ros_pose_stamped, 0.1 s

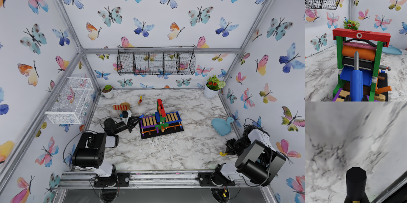R 133 -402 55, -7 20 -98, -94 -35 0, 9. L 311 150 181, 45 -89 2, -89 -45 6, 12. Camera -117 68 881, 63 0 -78, -1 -100 0
right_pose: {position: {x: 0.1329, y: -0.4022, z: 0.0554}, orientation: {x: -0.817, y: 0.566, z: 0.088, w: 0.061}}
right_gripper: {position: 0.0094}
left_pose: {position: {x: 0.3112, y: 0.1502, z: 0.1813}, orientation: {x: 0.606, y: -0.347, z: 0.598, w: 0.393}}
left_gripper: {position: 0.0121}

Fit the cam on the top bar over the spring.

right_pose: {position: {x: 0.1348, y: -0.4041, z: 0.0595}, orientation: {x: -0.817, y: 0.567, z: 0.082, w: 0.060}}
right_gripper: {position: 0.0000}
left_pose: {position: {x: 0.3112, y: 0.1501, z: 0.1811}, orientation: {x: 0.606, y: -0.347, z: 0.598, w: 0.393}}
left_gripper: {position: 0.0000}
